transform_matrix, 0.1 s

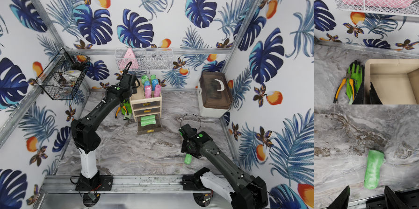R 157 -247 100, 17 -5 -98, -29 -96 0, 55. L 521 129 274, 81 15 -57, 18 -98 -1, 8. Camera -116 -58 886, 62 0 -78, 0 -100 0
right matrix: 0.941 -0.290 0.173 0.157 -0.285 -0.957 -0.053 -0.247 0.181 0.001 -0.983 0.100; gripper: 0.055
left matrix: 0.562 0.181 0.807 0.521 0.098 -0.983 0.153 0.129 0.822 -0.007 -0.570 0.274; gripper: 0.008

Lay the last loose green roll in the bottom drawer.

right matrix: 0.929 -0.349 0.127 0.147 -0.344 -0.937 -0.054 -0.255 0.138 0.006 -0.990 0.096; gripper: 0.056
left gripper: 0.000
